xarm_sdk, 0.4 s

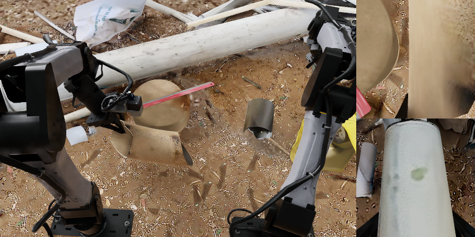R 512 -467 52, 13 -59 -80, -93 -35 10, 81. L 239 181 76, -17 -46 -87, -98 12 13, 12. Camera -125 2 699, 54 3 -84, 6 -100 0
right.set_servo_cartesian([512.4, -466.7, 52.0, 172.7, -36.2, -65.0])
right.set_gripper_position(754)
left.set_servo_cartesian([238.6, 180.8, 76.3, 171.5, -28.5, -92.7])
left.set_gripper_position(111)

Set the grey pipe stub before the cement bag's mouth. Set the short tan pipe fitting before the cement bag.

right.set_servo_cartesian([514.7, -426.6, 134.9, 178.9, -39.5, -68.7])
right.set_gripper_position(555)
left.set_servo_cartesian([239.5, 146.2, 112.9, 173.1, -29.8, -92.5])
left.set_gripper_position(3)
